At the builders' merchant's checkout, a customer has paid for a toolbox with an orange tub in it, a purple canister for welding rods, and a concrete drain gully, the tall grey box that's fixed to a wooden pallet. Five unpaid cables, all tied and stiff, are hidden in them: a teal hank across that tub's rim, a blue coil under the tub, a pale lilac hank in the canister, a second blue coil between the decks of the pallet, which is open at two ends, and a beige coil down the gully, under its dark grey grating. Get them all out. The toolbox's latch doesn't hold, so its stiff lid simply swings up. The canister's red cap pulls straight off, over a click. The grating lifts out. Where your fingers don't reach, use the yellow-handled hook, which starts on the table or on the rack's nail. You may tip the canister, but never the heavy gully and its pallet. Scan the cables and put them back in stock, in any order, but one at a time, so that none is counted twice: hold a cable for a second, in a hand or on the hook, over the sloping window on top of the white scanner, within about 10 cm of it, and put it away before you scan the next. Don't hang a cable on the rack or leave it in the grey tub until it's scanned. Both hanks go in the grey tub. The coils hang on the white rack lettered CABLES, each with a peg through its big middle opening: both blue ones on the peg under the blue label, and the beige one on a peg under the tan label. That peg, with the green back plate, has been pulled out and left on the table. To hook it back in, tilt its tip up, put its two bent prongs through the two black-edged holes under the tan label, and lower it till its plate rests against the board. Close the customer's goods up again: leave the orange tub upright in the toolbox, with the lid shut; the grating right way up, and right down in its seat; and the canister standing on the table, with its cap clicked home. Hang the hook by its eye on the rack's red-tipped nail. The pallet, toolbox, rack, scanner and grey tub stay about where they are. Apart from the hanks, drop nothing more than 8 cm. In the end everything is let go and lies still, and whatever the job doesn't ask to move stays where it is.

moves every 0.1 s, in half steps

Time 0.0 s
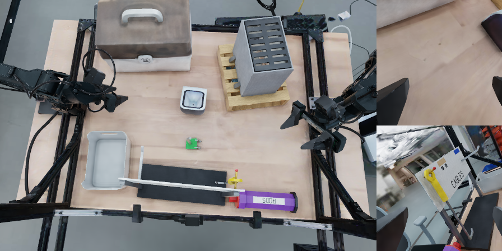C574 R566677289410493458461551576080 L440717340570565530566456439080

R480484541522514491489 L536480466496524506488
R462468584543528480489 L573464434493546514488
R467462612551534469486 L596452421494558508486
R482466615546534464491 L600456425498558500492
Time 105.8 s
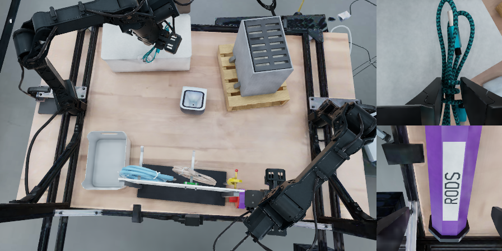C574 R565716248522597496510502600077 L479688370522594527585495448019

L566510415498570494490
L568518417498568494490
L568524417498570494490
L570532414498570494490
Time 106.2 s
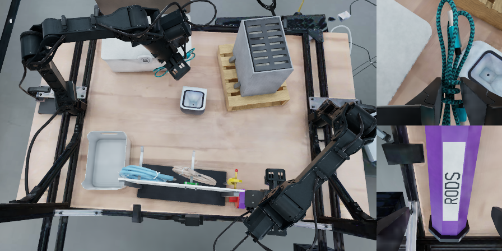C574 R565716248522597496510502600077 L490692355534593513556491418019

L568536415500570494490
L564538413500570490490
L560538407497570488490
L539550436500546492490
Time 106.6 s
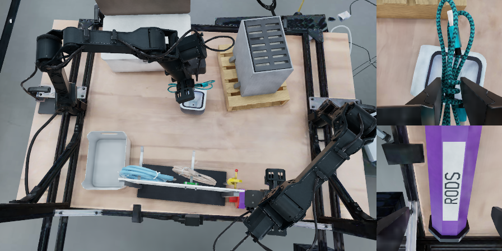C574 R565716248522597496510502600077 L503701335541591491506487401019

L521562469500522496490
L506540492
L502514498
hold
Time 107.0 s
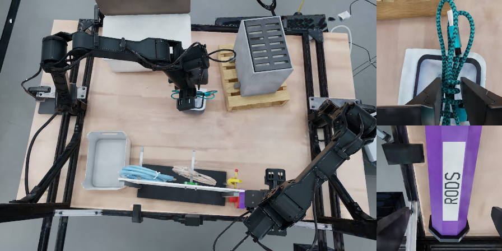C574 R565716248522597496510502600077 L504708333541591488501487401019

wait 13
L463474480504518498490
L426450458506536494490
L397458443508552492490
L387478441508556492490
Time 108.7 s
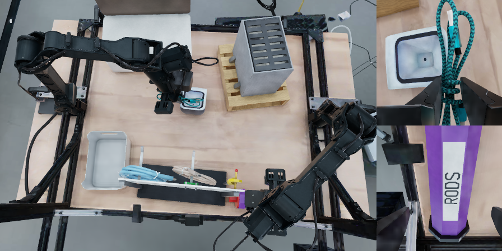C574 R565716248522597496510502600077 L492700326541589482480490403019

L379496440510558494490
L379504440510558494490
L379516438510562496490
L379524440508562496490
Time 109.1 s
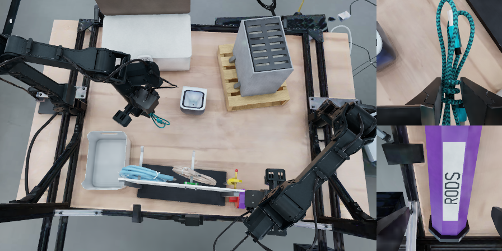C574 R565716248522597496510502600077 L463701313534589470437498423019

L381530440508566498490
L381534438508568500490
L390530429504570498490
L400528425500572498490
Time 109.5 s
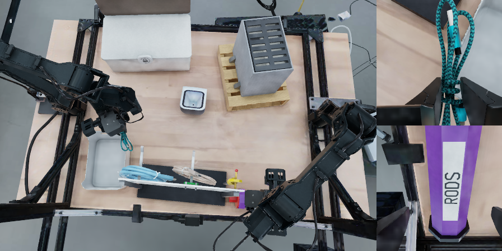C574 R565716248522597496510502600077 L440707300518590460408501461019

L415514408494572498490
L427502393490570498490
L456532418490548498490
L478570451494526500490
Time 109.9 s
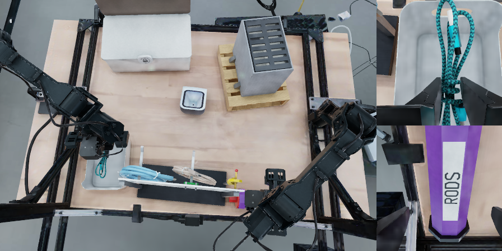C574 R565716248522597496510502600077 L428712284501587450400501500019

L493594482498508500490
L498596494
L502558500500500500524
L500520500500500502524
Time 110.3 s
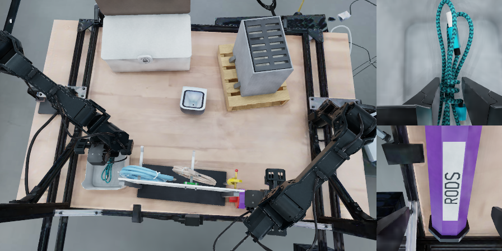C574 R565716248522597496510502600077 L428726283501586449400503503022

L500500500500500502519
hold
hold
hold
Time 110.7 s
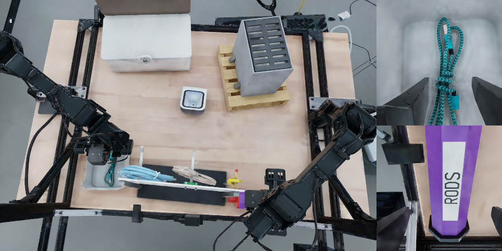C574 R565716248522597496510502600077 L428726283500586450400501503041

hold
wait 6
L500452502
L498402502
L504402544513504483500
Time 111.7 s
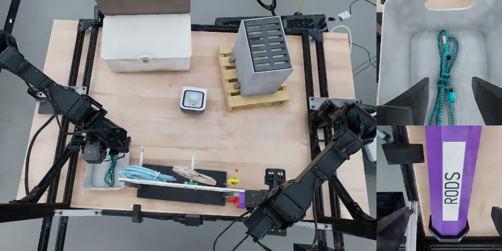C574 R565716248522597496510502600077 L428715284500587450400502503041

L510428584525508469500
L522456617534508460500
L524470629538504460500
L525478635540498468500
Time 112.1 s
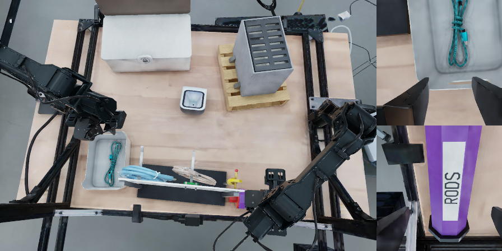C574 R565716248522597496510502600077 L431706307521593471404525511041

L527480637541492474500
L525480635539486482490
L523478635539484486490
L519476635536480494494
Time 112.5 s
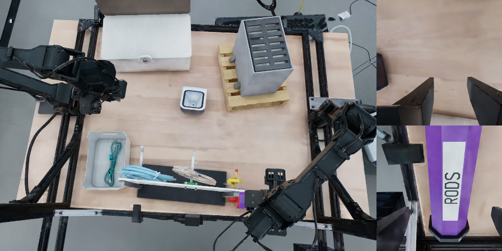C574 R565716248522597496510502600077 L436702333534594499406533510032

L517476635534480500500
L515480635528480509500
L513484636525482515500
L509490636519486517500
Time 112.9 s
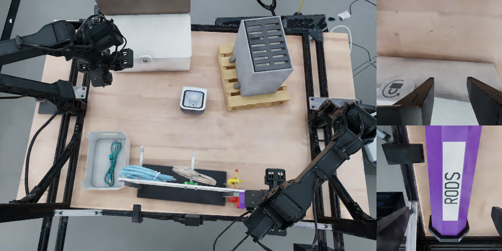C574 R565716248522597496510502600077 L439699359526594520403526503032

L507494636515488519500
L504510630509490520500
L502522622505494518500
L504544580501498512500
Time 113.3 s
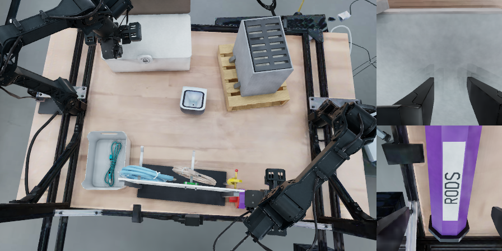C574 R565716248522597496510502600077 L440701384513596526401514499032

L506556542
L509564520
L507564520
L505540512
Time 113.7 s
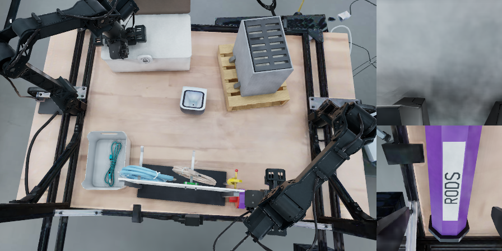C574 R565716248522597496510502600077 L441713389512596526401512499032

L502514504
L500500500502500500468
L498500498500500500468
L500500500500500500481
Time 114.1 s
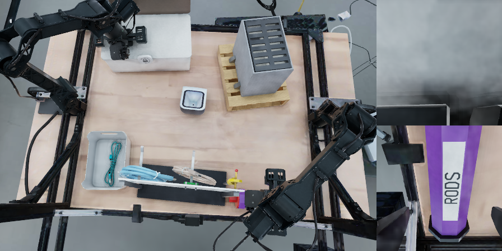C574 R565716248522597496510502600077 L441714389512596526401513499003

hold
hold
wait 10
L498476500
L498454498
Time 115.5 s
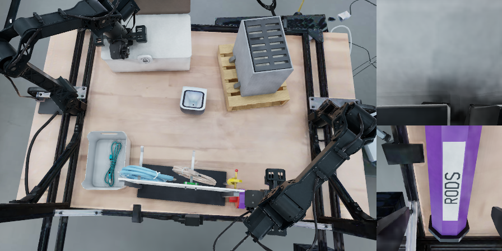C574 R565716248522597496510502600077 L441712388511596525401512499003

L500422496502498496498
L502404494502500492498
L502392494502500492498
L500392490500500492498
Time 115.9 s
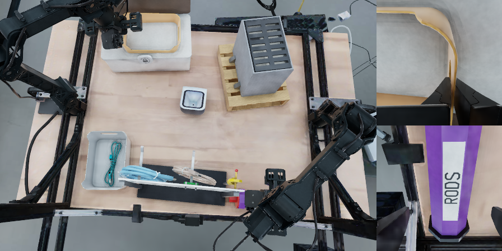C574 R565716248522597496510502600077 L441693387514596526401515499003

L499392480502500494498
L499392472502502494498
L489426432508514492498
L481460399513524489498
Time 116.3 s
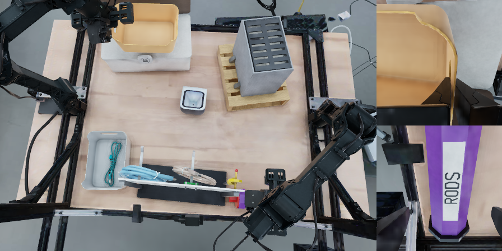C574 R565716248522597496510502600077 L440676377520594527402519506003

L478500381511528485498
L476516381507526480498
L479550395497522484498
L486572409490518490498
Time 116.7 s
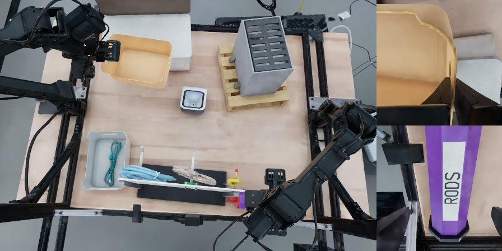C574 R565716248522597496510502600077 L435683355534591525407528523003

L485598437490508506498
L482610457493502520498
L489606483497498516498
L498596494498500506498
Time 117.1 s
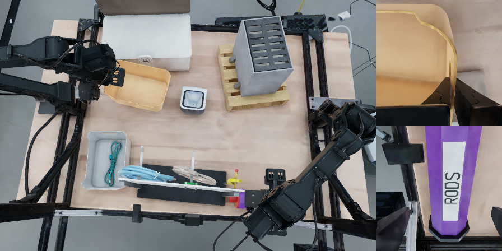C574 R565716248522597496510502600077 L432704348525595520405520524003

L502586500
L504580500
L504560500
L504542500
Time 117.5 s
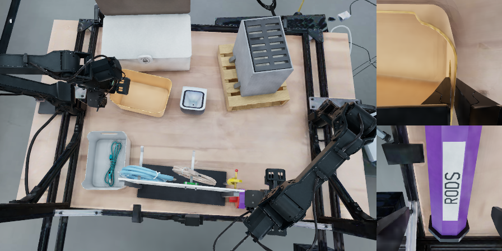C574 R565716248522597496510502600077 L431719348525595520405520524003

L504518502500500500526
L504504502500500500526
L504498500500500498519
L502496500
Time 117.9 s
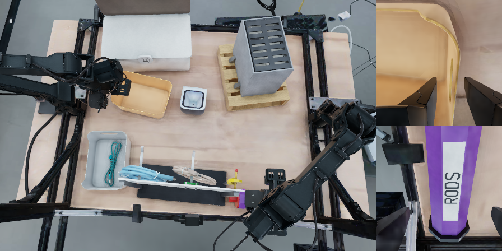C574 R565716248522597496510502600077 L432721348525595520405520524027

hold
hold
hold
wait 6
L494456494500492498500
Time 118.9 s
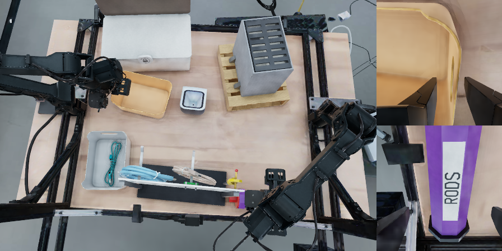C574 R565716248522597496510502600077 L432719348526594520405521524027

L485412487498486498500
L498418504494460492500
L515446523491440486500
L528462533491432480500
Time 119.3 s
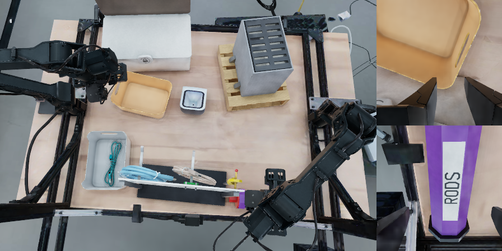C574 R565716248522597496510502600077 L433705349526593524404529494027

L526464533489434483500
L524466535489434483500
L522468533489432483500
L520472533487432485500
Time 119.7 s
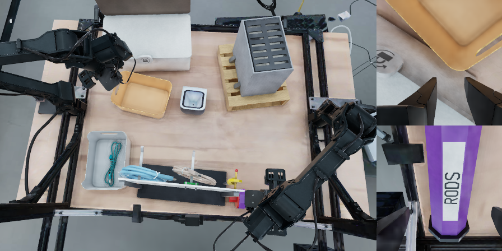C574 R565716248522597496510502600077 L439699354525592529422537450027

L520472531487432485500
L518476531487432485500
L518478531487432483500
L520482531487432483513
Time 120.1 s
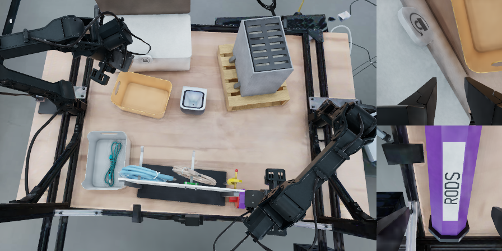C574 R565716248522597496510502600077 L443694359521592532453538420027

L519484529487432485513
L519488529487434485500
L517490529489432485500
L519492529489432485500
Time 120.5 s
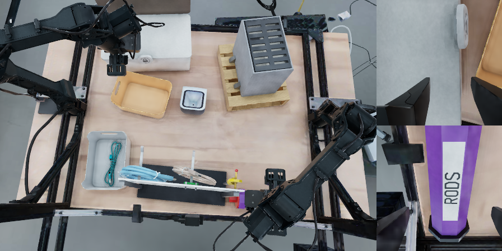C574 R565716248522597496510502600077 L449691365515593533506533406040

L521496527487432485500
L523500529487432485500
L523504529487432485500
L525506527487432485500
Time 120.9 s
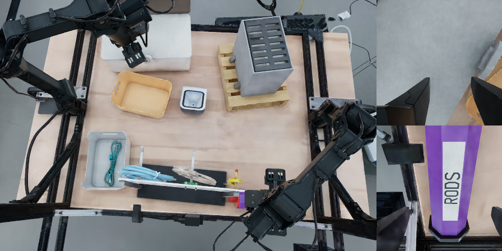C574 R565716248522597496510502600077 L454691371510594532546524415040

L525510527487432485500
L527512529489432487500
L529516529489432487500
L532520531489432487500
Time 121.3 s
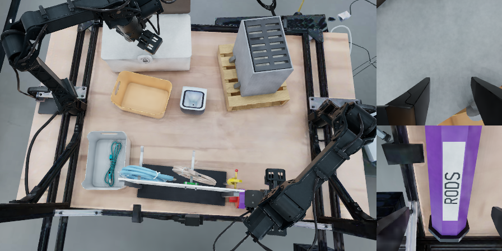C574 R565716248522597496510502600077 L461693378504596528586512450040

L532524531489432487500
L534528530489432487500
L536532532489430487500
L525566529492452492500
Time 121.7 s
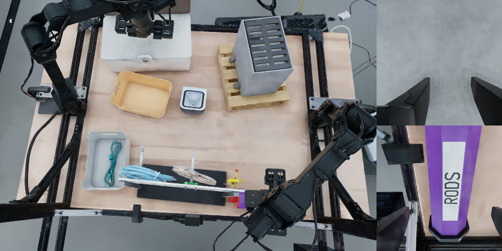C574 R565716248522597496510502600077 L468700386500597523600502494040

L515596525496472496500
L507610518498490498500
L505608514
L502588508
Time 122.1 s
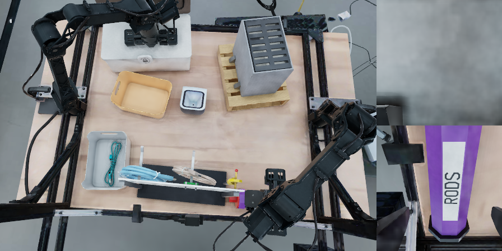C574 R565716248522597496510502600077 L470720390500598522600500502040

L500570504
L502536502
L498514498
hold
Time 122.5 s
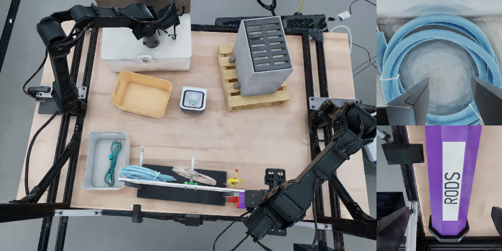C574 R565716248522597496510502600077 L470727390499598522600500502040

hold
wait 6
L462500500500494502500
L424500500500488502500
L414508500502488502500
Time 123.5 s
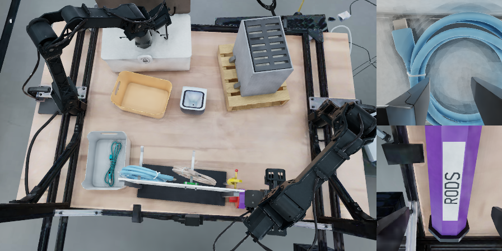C574 R565716248522597496510502600077 L460727389497598521600501507040

L428516500502490502500
L462532500
L486542501
L500526502
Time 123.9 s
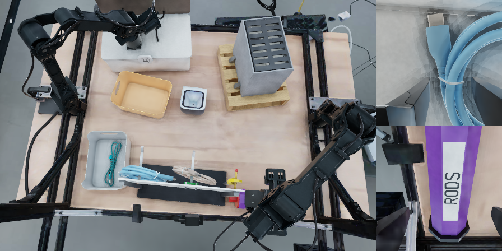C574 R565716248522597496510502600077 L453733389496597522599501511040

L500510502
L500500502500500500460
L500498502500500500460
L500500500500500500474
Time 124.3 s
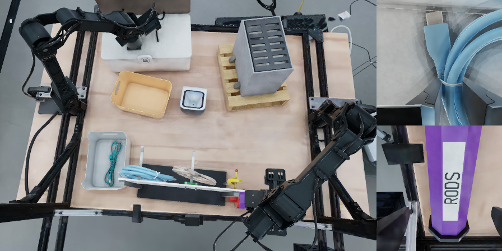C574 R565716248522597496510502600077 L453733389496598522599502511019

L500500500500500500482
L500500500500500500482
L500500502500500500482
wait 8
L500472500
L498446498
L498414498
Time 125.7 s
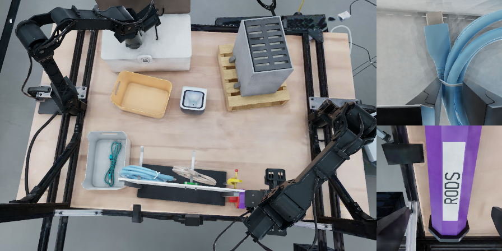C574 R565716248522597496510502600077 L453729389496598522599502511019

L496398494
L498386496
L498386494
L497388484
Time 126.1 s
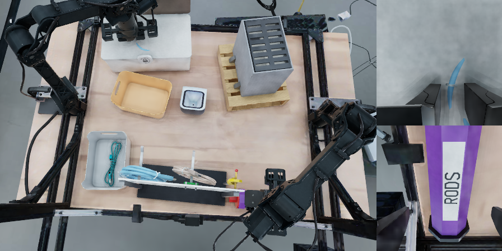C574 R565716248522597496510502600077 L453704388496598522599502510019

L501388474500500498490
L536416450493512488490
L571442430487524479490
L590468410479530473490
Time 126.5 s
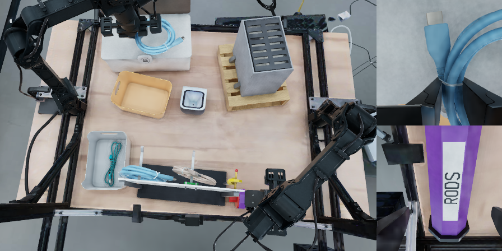C574 R565716248522597496510502600077 L462689377508598515600492500019

L590480406473532475490
L581498398465528482490
L577506392461526484490
L569520389454522492490
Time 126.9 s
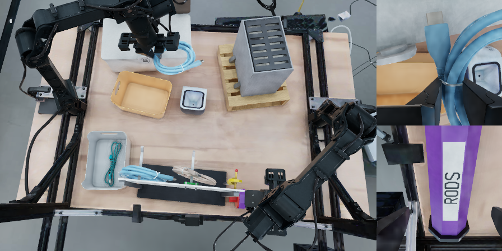C574 R565716248522597496510502600077 L478689357521597489596478485019

L565530389448518499490
L563540389442512509490
L561544391439508517490
L543554430459504514490
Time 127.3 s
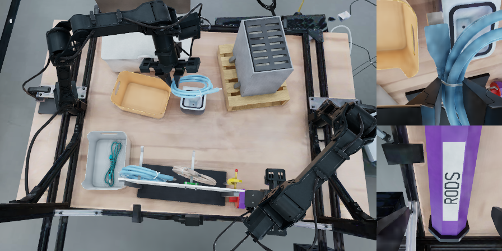C574 R565716248522597496510502600077 L491697336513586451597479488019

L522564467478502507490
L508542492494500502490
L500512496
hold
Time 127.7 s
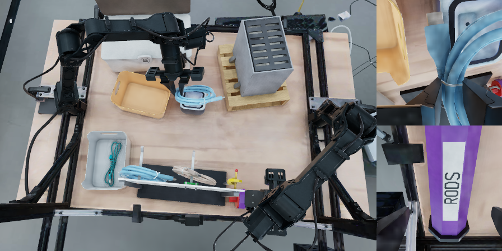C574 R565716248522597496510502600077 L493704334511584447597480488019

hold
hold
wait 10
L476472469488506501490
L449444438476512503490
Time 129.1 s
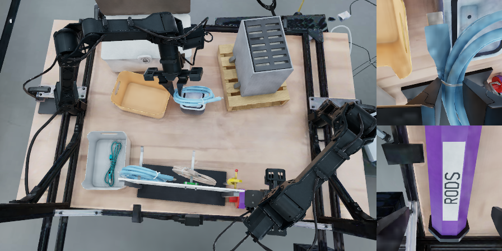C574 R565716248522597496510502600077 L490701331510581443597480487019

L428438415462514504490
L417450408454514506490
L413462404448510507490
L413462402444508507490
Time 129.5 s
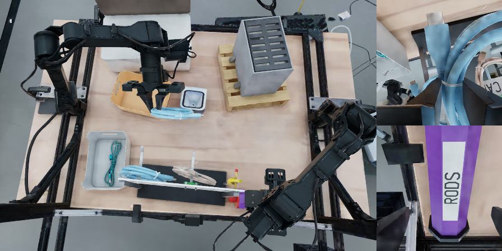C574 R565716248522597496510502600077 L475692315502563422597479485019

L415460404444510497490
L417456404445512485490
L434462411459510482490
L452472420473510485490
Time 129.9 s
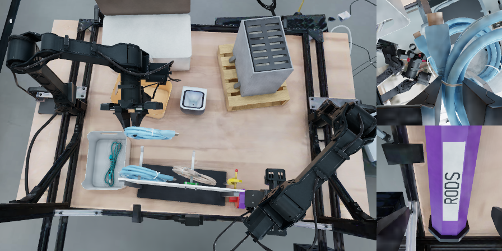C574 R565716248522597496510502600077 L459683294499530405593466488019

L475488431490506492490
L487498437
L495504438
L495504440
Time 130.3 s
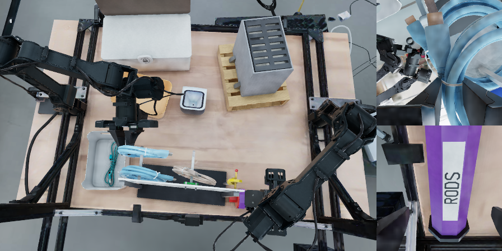C574 R565716248522597496510502600077 L456683282498528404593465488019

L496520462
L501534486
L500544498
L500544498
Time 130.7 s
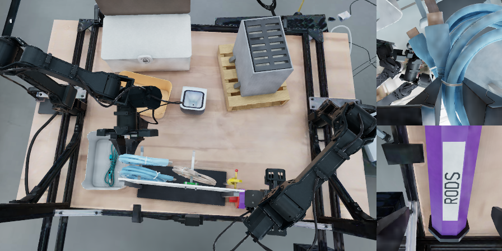C574 R565716248522597496510502600077 L456690277498528404593464488019

L500526500498500500518
L500508500498498500518
L500502500500500502515
hold
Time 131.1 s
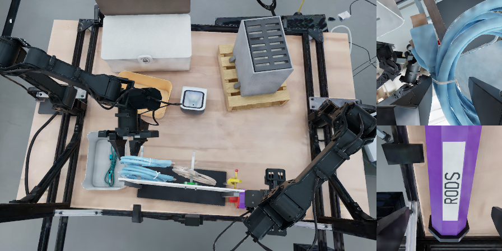C574 R565716248522597496510502600077 L456692277499527404593464489035

hold
hold
hold
hold
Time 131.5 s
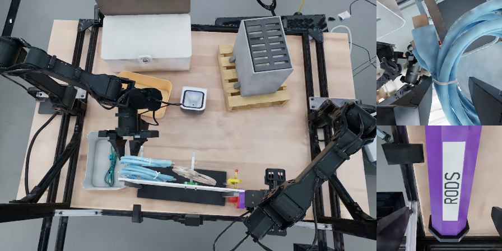C574 R565716248522597496510502600077 L456692277498527404593464488035

hold
hold
hold
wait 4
L498490546500500498500
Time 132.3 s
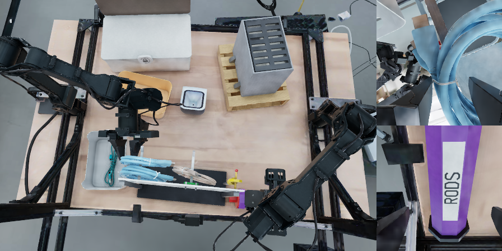C574 R565716248522597496510502600077 L456691279499527404593464489035

L498480592
L486496585513512473500
L476520551524524453500
L475536531531532442500
